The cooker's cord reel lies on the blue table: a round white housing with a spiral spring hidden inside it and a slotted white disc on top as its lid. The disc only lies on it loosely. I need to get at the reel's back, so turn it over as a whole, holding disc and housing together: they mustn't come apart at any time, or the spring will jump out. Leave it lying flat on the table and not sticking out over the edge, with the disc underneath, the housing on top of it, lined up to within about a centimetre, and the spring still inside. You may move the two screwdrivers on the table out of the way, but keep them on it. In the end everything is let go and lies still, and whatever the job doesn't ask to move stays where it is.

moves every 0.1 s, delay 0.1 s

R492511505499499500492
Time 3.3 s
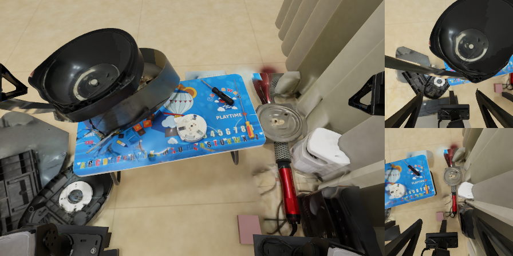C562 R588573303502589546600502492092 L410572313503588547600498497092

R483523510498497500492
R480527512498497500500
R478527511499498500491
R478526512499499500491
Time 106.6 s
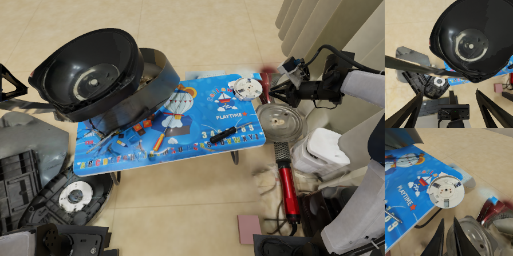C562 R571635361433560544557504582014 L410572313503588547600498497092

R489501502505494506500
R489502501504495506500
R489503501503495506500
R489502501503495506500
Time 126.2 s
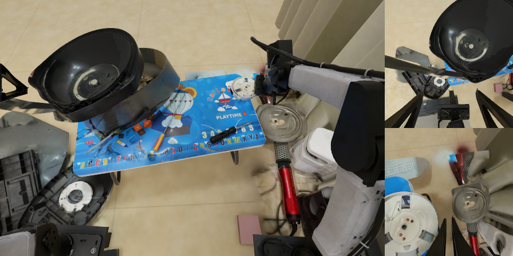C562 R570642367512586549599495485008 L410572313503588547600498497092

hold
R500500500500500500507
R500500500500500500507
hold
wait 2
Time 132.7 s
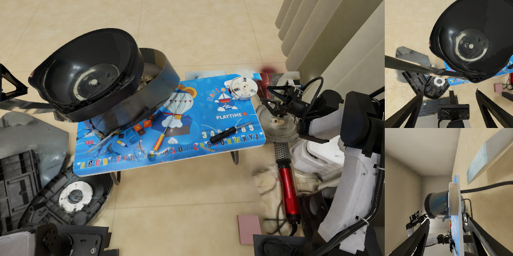C562 R567640362414499550499600500065 L410572313503588547600498497092

R501502498
R501503498
R501503499
R501503499
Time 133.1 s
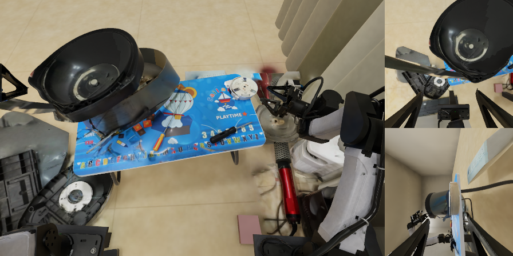C562 R567640362413499550498600500065 L410572313503588547600498497092

R501502499
R501503499
R501503499
R501502499
R501502498
R493506503
R486509507
R487510507
R482509507
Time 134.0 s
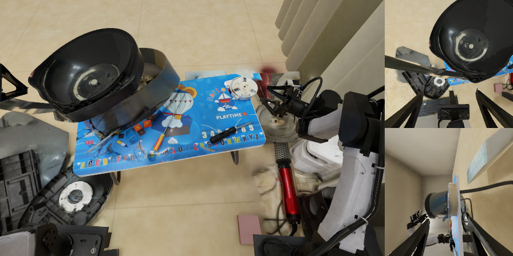C562 R565642363413499550498600499065 L410572313503588547600498497092

R482506508
R484505509
R487504508
R489504507498501500495
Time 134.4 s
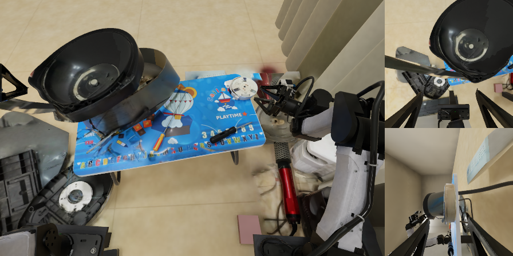C562 R561643364413499549498600500065 L410572313503588547600498497092

R490503506498501500495
R489503506
R488503506
R489503506
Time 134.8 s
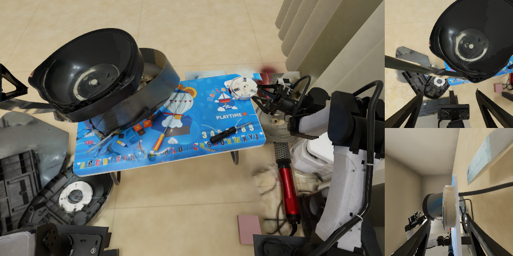C562 R559643366413499549498600499061 L410572313503588547600498497092

R491505504499501500495
R494505503498501500495
R495505502498501501495
R496504502499501500495
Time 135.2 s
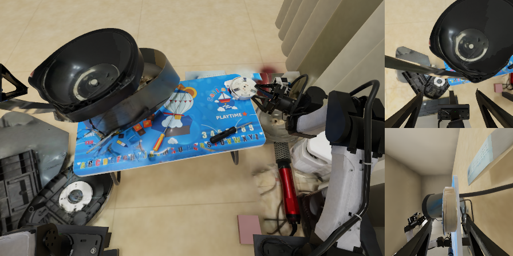C562 R558643367413499549498600499055 L410572313503588547600498497092

R495503501499501500495
R495503501498501501495
R495503501498501501495
R495503501498500501495
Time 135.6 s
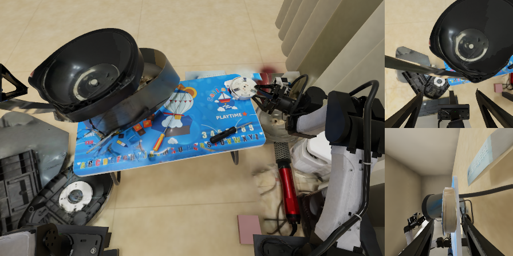C562 R558643367413499550498600500048 L410572313503588547600498497092

R495504500498500501495
R495504500498500500495
R495503500498500500495
R495503500498500500495
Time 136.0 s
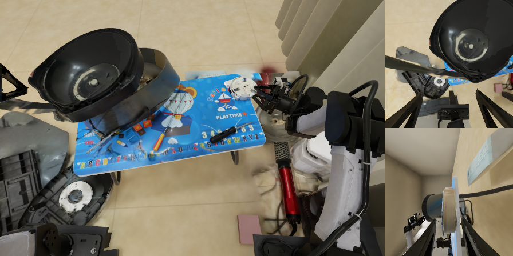C562 R558643367413499550498600499041 L410572313503588547600498497092

R495502500499500500495
R495502500499500500495
R495502500499500500495
R495502500499500500495
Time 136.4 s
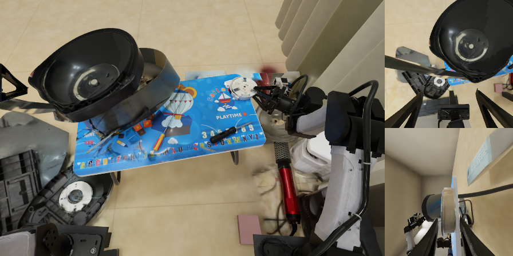C562 R558643367413499550498600499034 L410572313503588547600498497092

R495502500499500500495
R496502500499500500495
R497501500499500500495
R499501500499501500495
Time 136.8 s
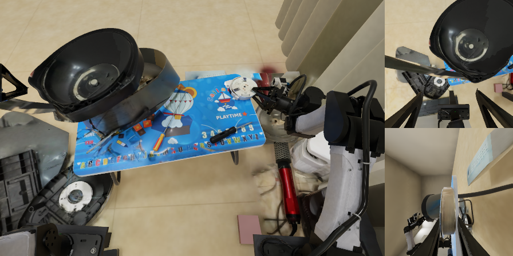C562 R557644367413499549498600499026 L410572313503588547600498497092

R500501500499501500495
R500501500499501500495
R500501500499501501495
R499501500499501501495
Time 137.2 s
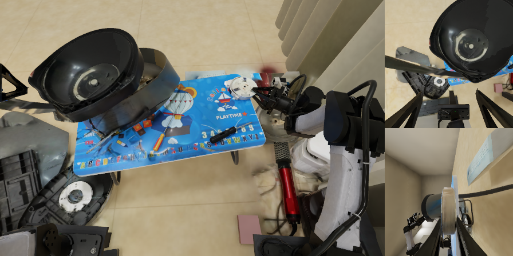C562 R557643367413499549498600499024 L410572313503588547600498497092

R500502500498501501509
R499502499
hold
R499502499
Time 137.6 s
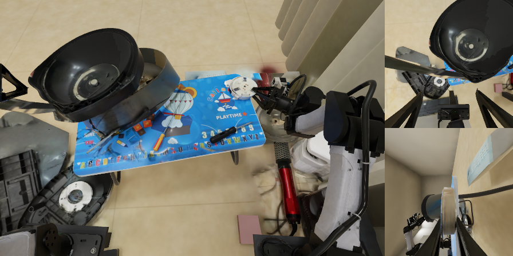C562 R557643368413499550498600499024 L410572313503588547600498497092

hold
R499502499
hold
R499502499
R499502499
R499502499
R500502498
R500502498
R500502498
R500501498
R500490498
R500478498
R500475498498499498500
